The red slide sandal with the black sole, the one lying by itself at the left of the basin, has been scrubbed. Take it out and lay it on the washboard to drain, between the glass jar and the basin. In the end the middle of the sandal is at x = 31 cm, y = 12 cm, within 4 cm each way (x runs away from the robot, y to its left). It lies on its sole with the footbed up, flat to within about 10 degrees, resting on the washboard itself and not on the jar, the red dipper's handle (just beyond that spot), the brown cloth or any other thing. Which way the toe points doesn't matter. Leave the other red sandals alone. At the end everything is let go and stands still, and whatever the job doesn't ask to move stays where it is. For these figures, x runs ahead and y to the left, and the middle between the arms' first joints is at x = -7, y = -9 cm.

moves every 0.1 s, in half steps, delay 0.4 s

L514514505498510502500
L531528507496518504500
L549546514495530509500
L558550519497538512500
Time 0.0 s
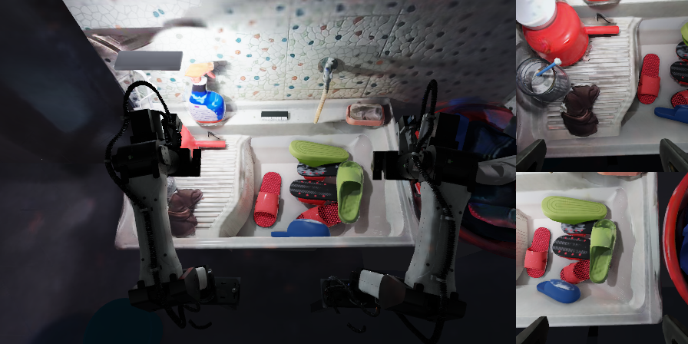C563 R583669341501588548600501497094 L446668347504588546600498496094

L546536520501532512500
L544534522503532512500
L546538524501534512500
L542538520501532510500
L544544522499534512500
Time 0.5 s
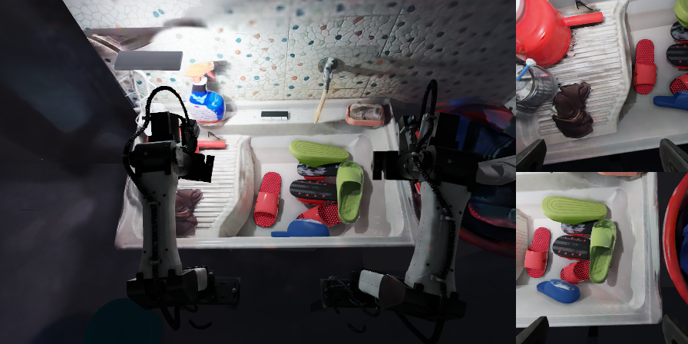C563 R583669341501588548600501497094 L455678348509592539598499479094

L547550526499536512500
L542544522499532510500
L544550524499534510500
L546552524499536512500
L542546520499534510500
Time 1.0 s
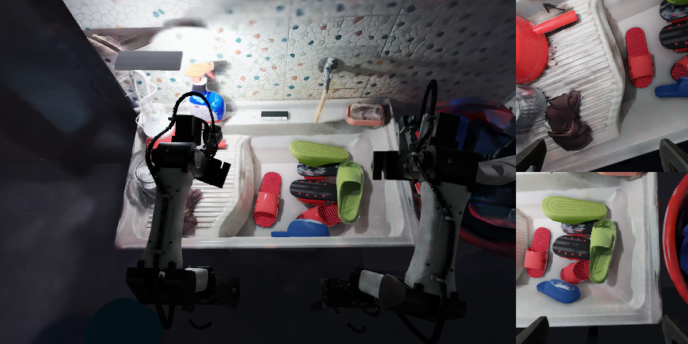C563 R583669341501588548600501497094 L466688351512594533590504457094

L544552520497536510500
L544556522497538510500
L542550518499534510500
L544556518497536510500
L546558518497538510500
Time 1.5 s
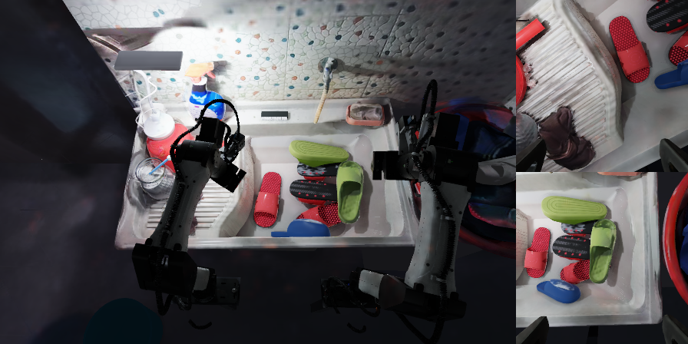C563 R583669341501588548600501497094 L473697353513595528581506441094

L540552516499534510500
L539560514497536510500
L541564514497538510500
L535554513497534508500
L537564511495538511500
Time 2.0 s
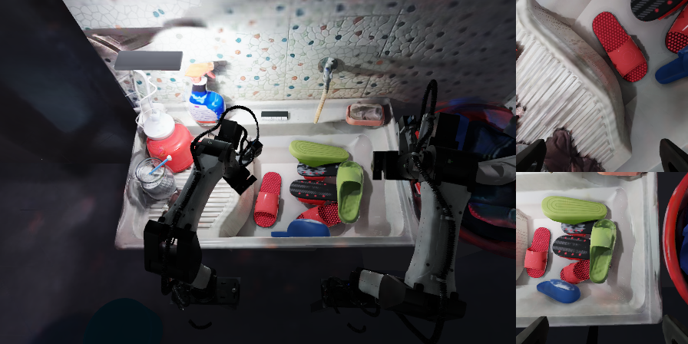C563 R583669341501588548600501497094 L483709356513597521565507424094

L537566511495540511500
L535560509495536511500
L535566509493538511500
L535570509495540511500
L529560509495534509500
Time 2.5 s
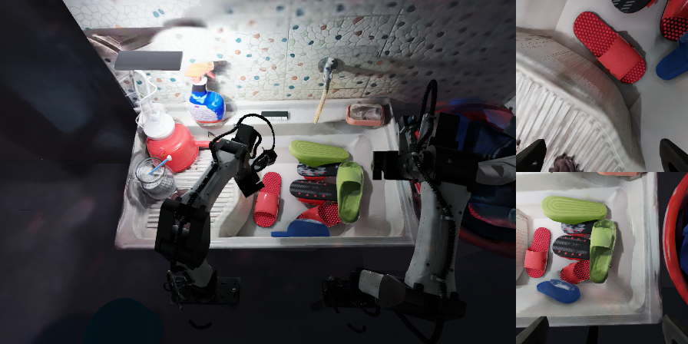C563 R583669341501588548600501497094 L490720358512598515547508412094

L531562509495538509500
L531566511495540511500
L527556512497536508500
L529560513497538508500
L528560518499542508500
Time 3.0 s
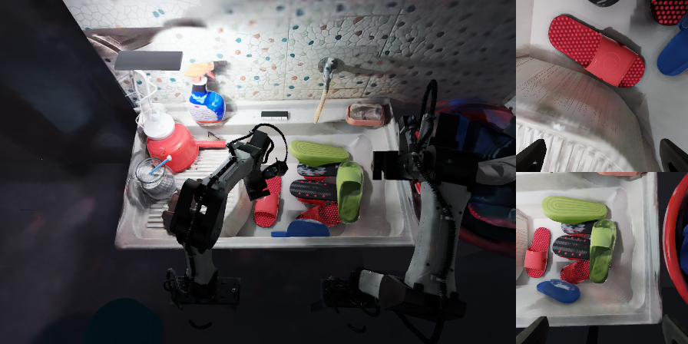C563 R583669341501588548600501497094 L496734359508599507527504404094

L526552518499536506500
L521556512497536508500
L517548512497534506500
L515546513499532506500
L513542509497528506500
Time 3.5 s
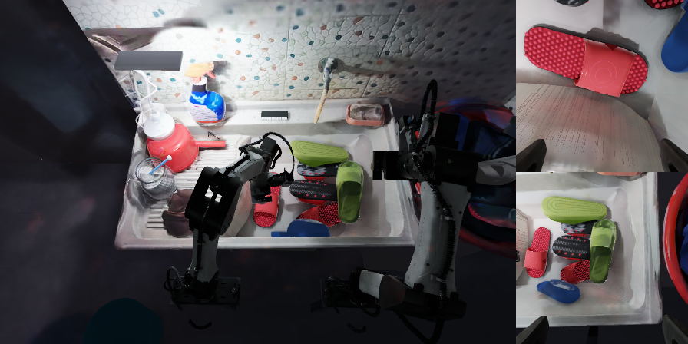C563 R583669341501588548600501497094 L500750359503600501504500400094

L511526505498522504500
L511520505498516502500
L509518505498512502500
L506522503498510502500
L506524501496510504500
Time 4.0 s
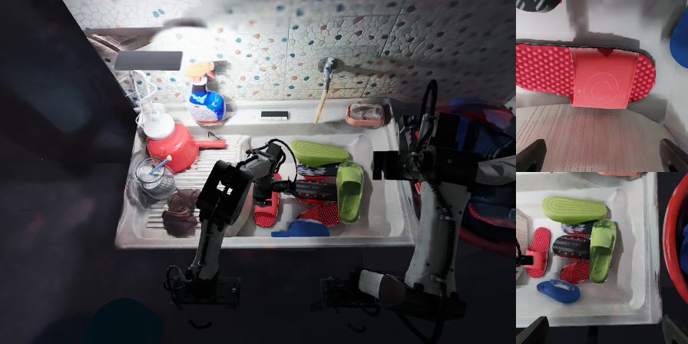C563 R583669341501588548600501497094 L502758360500600498490499401094

L506522499496510504500
L506522497496508502500
L506520499498508502500
L504514500498508502500
L504512498496506502500
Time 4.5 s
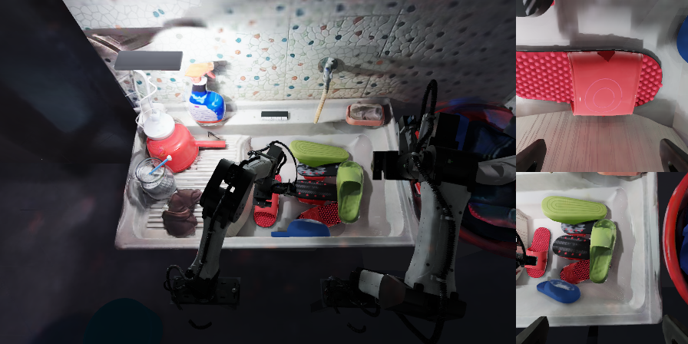C563 R583669341501588548600501497094 L503762361500600499485498401094

L501510494496506502500
L501508494494504503500
L501506494496504502500
L501506492494504505500
L501504492496504502500
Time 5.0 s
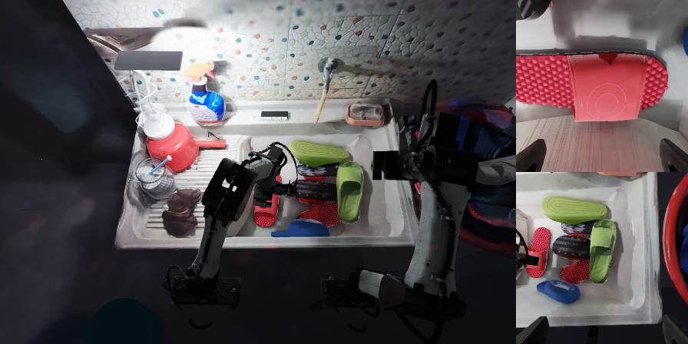C563 R583669341501588548600501497094 L503763361500600499484500401094

L499502494
L497500492
L495500494
L495500494
L495498494
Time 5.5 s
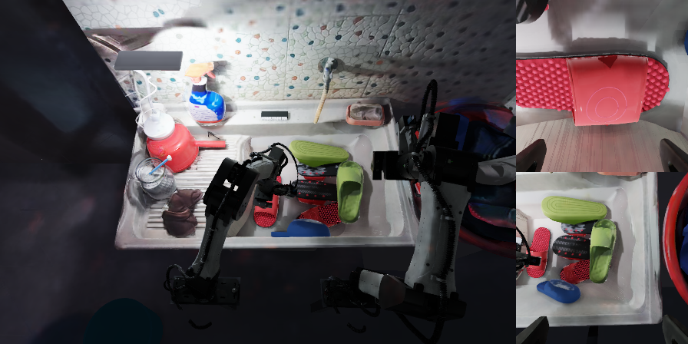C563 R583669341501588548600501497094 L504764361500600499482499402094

L498498496
hold
hold
hold
hold
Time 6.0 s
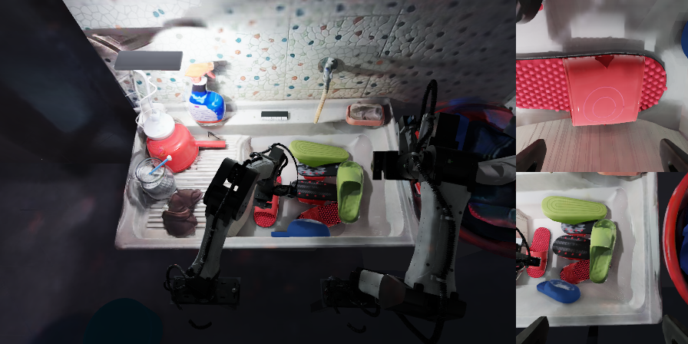C563 R583669341501588548600501497094 L503764361499600498482498402094

L508510499
L516522495
L516534495
L516542497
L511544505
L509546509506496497500
L507544507506496497500
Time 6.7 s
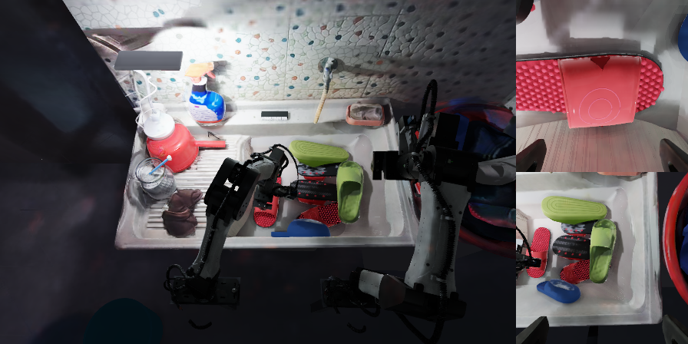C563 R583669341501588548600501497094 L504766359498600496480496402094

L504544504506496497500
L505530506506496497500
L502528500506496497500
L498528496
L495528492
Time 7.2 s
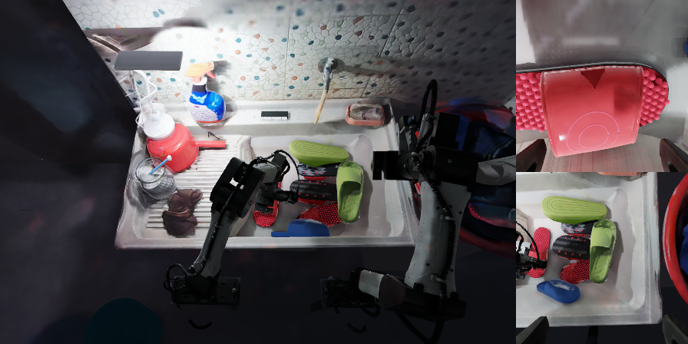C563 R583669341501588548600501497094 L505774359498600496480495402094

L497530492
L497530494
L502528502
L504526504
L507520505
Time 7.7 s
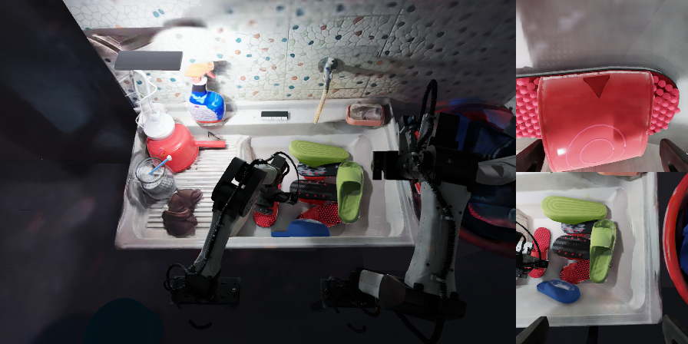C563 R583669341501588548600501497094 L505776359498600497480496402094

L509512509
L511504513506496497500
L509504513506496497500
L509504513506496497500
L507506509506496497500
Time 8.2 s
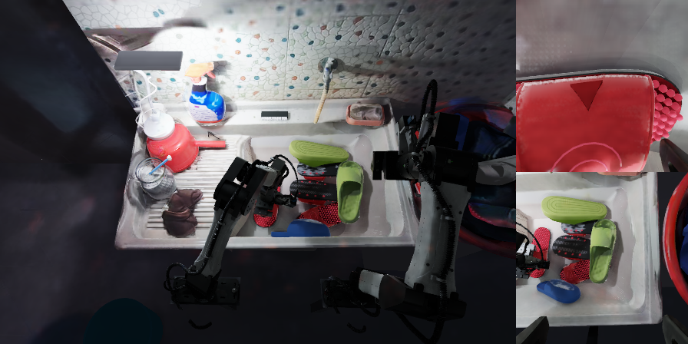C563 R583669341501588548600501497094 L504779358497600495480494402094

L505506508
L505504506
hold
L500502498
L497502494
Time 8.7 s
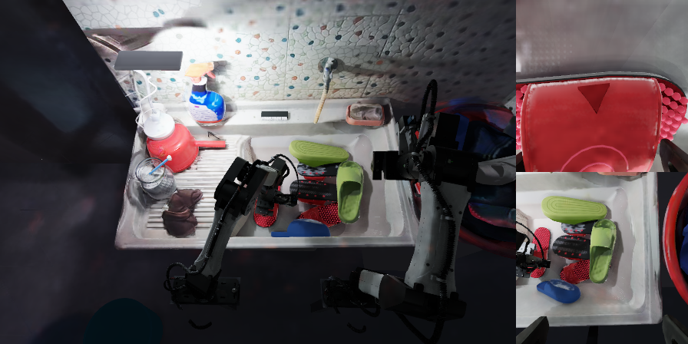C563 R583669341501588548600501497094 L505780359498600497481497402094

L495502494
L495502494
L495502492
L495502494
L495502494
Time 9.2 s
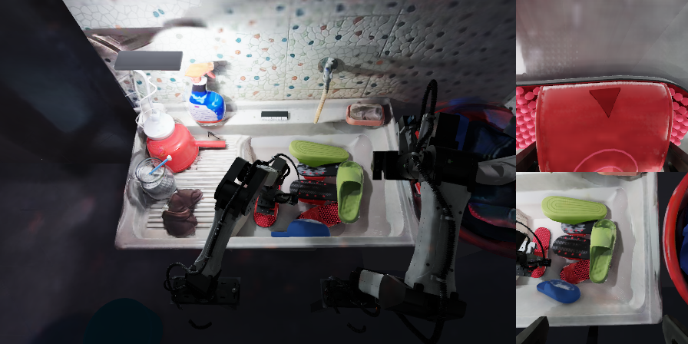C563 R583669341501588548600501497094 L506780360499600498482498402094

hold
hold
hold
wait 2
L500500500498500500460
L500500500498500500460
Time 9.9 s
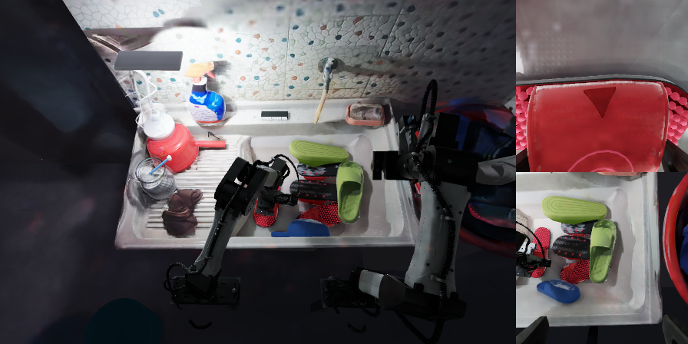C563 R583669341501588548600501497094 L505780359498600498482498402094

L500500500500500500460
L500500502500500500460
L500500502500500500460
hold
L500478500
L500458500
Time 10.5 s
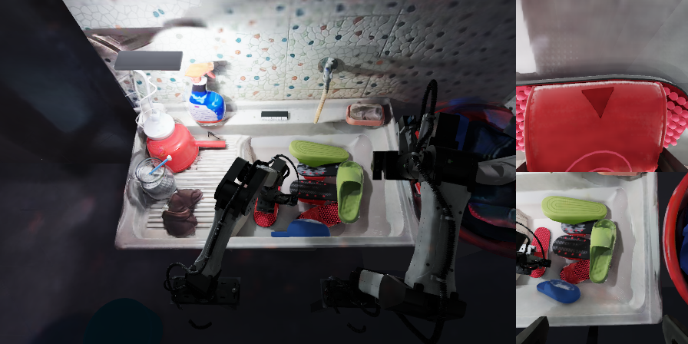C563 R583669341501588548600501497094 L505780359498600498482497402074

L500420498
L498382496
L498342498
L503318506
L503358506
L501362506
L496358498500498498490
L488336497
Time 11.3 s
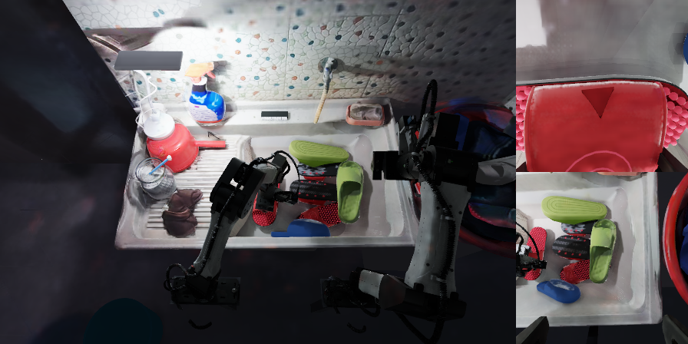C563 R583669341501588548600501497094 L505763358498600496482496402074

L494356503
L488350501506500495490
L453364494
L421362493
L403384497
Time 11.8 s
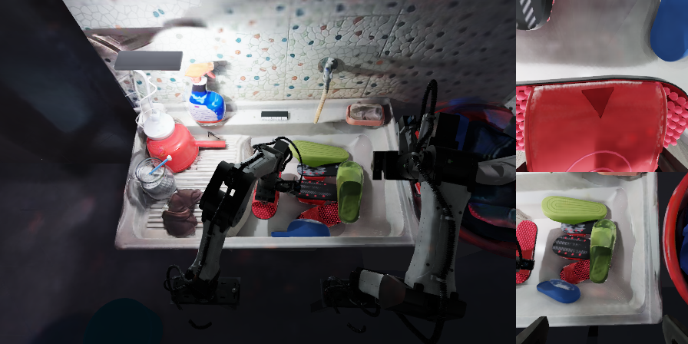C563 R583669341501588548600501497094 L505745359497600496482495402074

L401408499504502496490
L409436496504504496490
L411462490504508498490
L410478486502508498490
L415482490504508498490
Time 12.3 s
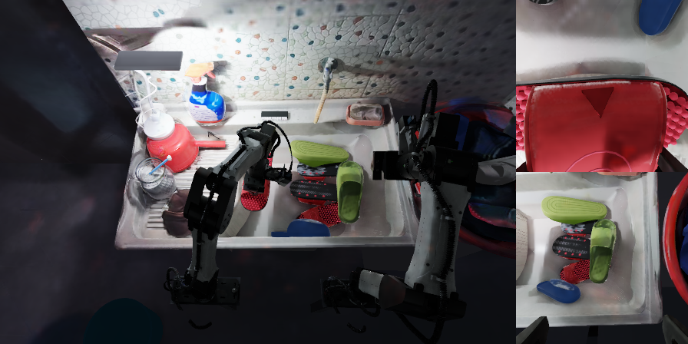C563 R583669341501588548600501497094 L490729360498600495486495401074

L444476501510508495490
L456482506512508495490
L467488511516508495490
L467494511516508497490
L467494513516506497490
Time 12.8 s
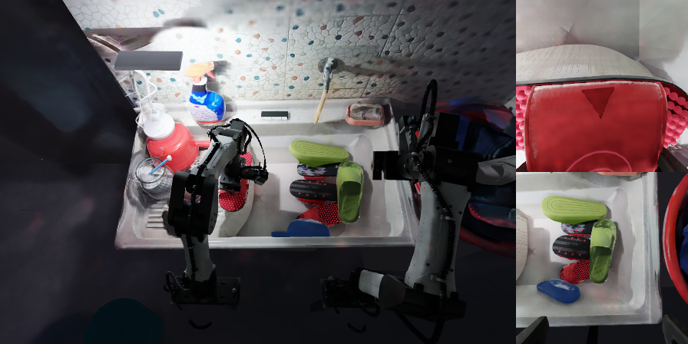C563 R583669341501588548600501497094 L473731358497599490486489401074

L473486516516504497490
L484484518516504497490
L489486515516504497490
L493490511514504497490
L493490511514504497490
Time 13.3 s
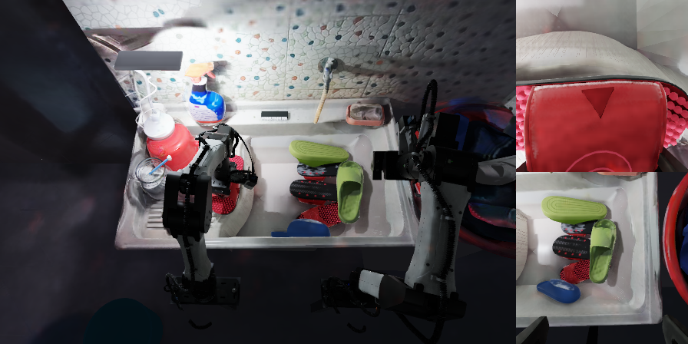C563 R583669341501588548600501497094 L467735357498599490484490402074

L493490513514502497490
L493490515514502497490
L495490514512502497490
L495488514512500497490
L497488514512500497490
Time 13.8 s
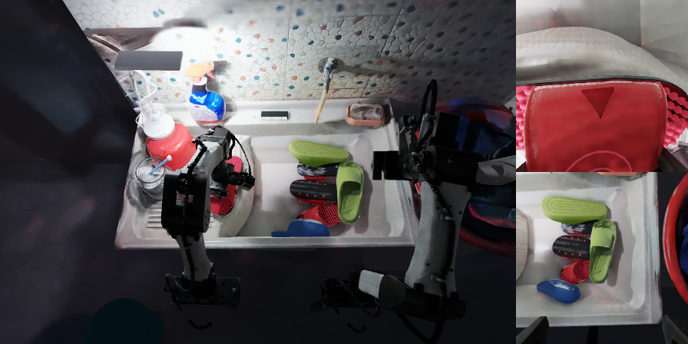C563 R583669341501588548600501497094 L466737357498600491483491402074

L497486510510500497490
L499484508508500499490
L499484508508500499490
L499484506508500499490
L499484506508500499490
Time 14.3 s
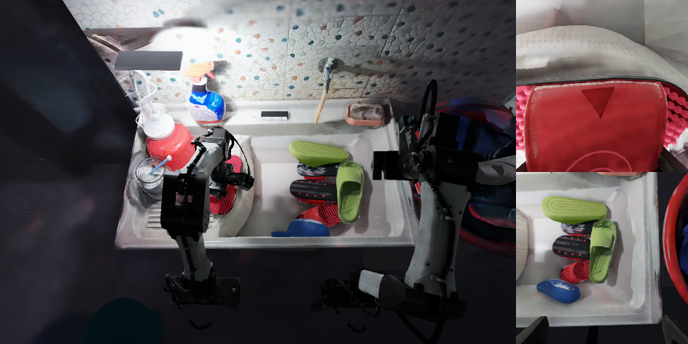C563 R583669341501588548600501497094 L465738358498600493483493402074

L498484504506500499490
L501486506
L500494504
hold
hold
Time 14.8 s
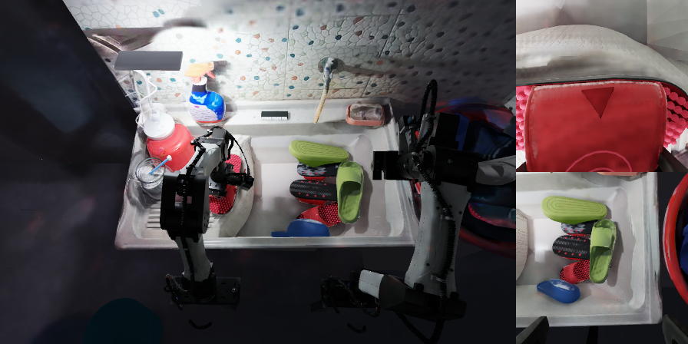C563 R583669341501588548600501497094 L465737358499600495483495402074

hold
L500504502
L500510502502502498490
L500514502
L502518500
L502522498
L504522498
L504524498
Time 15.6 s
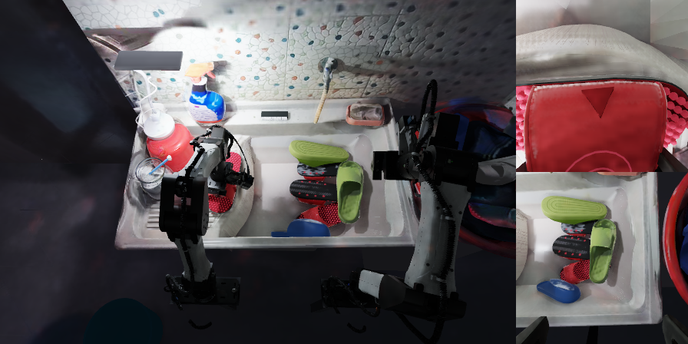C563 R583669341501588548600501497094 L465737359499600497482497402074

L504528498
L504528496
L501532494
L503536494
L503536494
